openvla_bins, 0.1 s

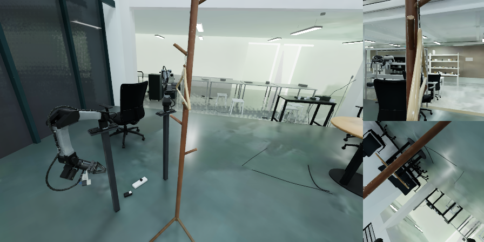R -498 319 999, 89 36 28, -43 43 79, 60. L -61 -270 1143, 22 -5 -97, -97 4 -22, 92. Camera 1417, 5 -92 -38

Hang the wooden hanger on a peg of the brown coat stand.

128 128 128 128 128 128 164 128 128 128 128 128 128 255
